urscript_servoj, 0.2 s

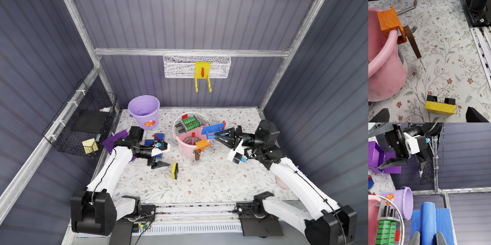R joints 17 57 45 7 -64 -90, 225 -84 348, 19 98 -3, 8 1 100, 16. L joints -7 69 52 -56 56 77, 209 140 204, 6 -84 -53, -99 -1 -10, 77. Camera -141 71 878, 64 -2 -76, -2 -100 1
servoj([0.2900, 0.9874, 0.7800, 0.1238, -1.1087, -1.5678]) # right
rq_move(211) # right
servoj([-0.1277, 1.1966, 0.9066, -0.9790, 0.9837, 1.3408]) # left
rq_move(43) # left

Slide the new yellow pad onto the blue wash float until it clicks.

rq_move(255) # right
servoj([-0.2692, 1.1940, 1.0394, -1.1398, 0.7103, 1.1853]) # left
rq_move(42) # left
